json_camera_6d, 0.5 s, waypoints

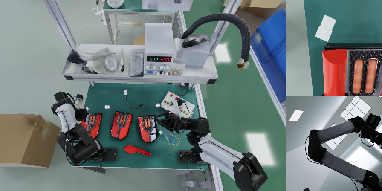R 68 112 701, -95 -17 -27, -24 -19 95, 54. L -370 129 930, 1 31 95, 100 4 -2, 19. Camera 971, 1 -50 -86
{"right": {"position": [0.068, 0.112, 0.701], "rotation": [0.209, -0.968, -0.137, -0.236, -0.186, 0.954], "gripper": 0.054}, "left": {"position": [-0.370, 0.129, 0.930], "rotation": [0.046, -0.949, 0.312, 0.999, 0.041, -0.023], "gripper": 0.019}}

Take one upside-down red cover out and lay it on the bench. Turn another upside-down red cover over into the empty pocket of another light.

{"right": {"position": [0.068, 0.114, 0.706], "rotation": [0.208, -0.970, -0.129, -0.227, -0.176, 0.958], "gripper": 0.055}, "left": {"position": [-0.368, 0.142, 0.935], "rotation": [0.033, -0.937, 0.348, 0.999, 0.023, -0.034], "gripper": 0.013}}
